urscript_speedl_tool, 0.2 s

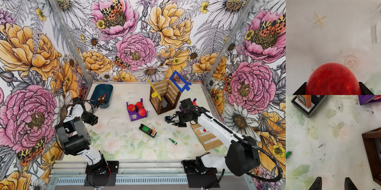R 220 764 397, -40 89 23, -6 -28 96, 32. L -360 811 426, 8 98 20, 90 1 -43, 63. Camera 879, 1 77 64, 100 -1 0

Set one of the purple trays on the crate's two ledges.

speedl(in_tool([-0.088, 0.036, -0.032, -0.33, 0.14, 0.63]), a=5) # right
rq_move(165) # right
speedl(in_tool([-0.005, 0.002, 0.009, -0.03, -0.02, -0.01]), a=5) # left
rq_move(95) # left
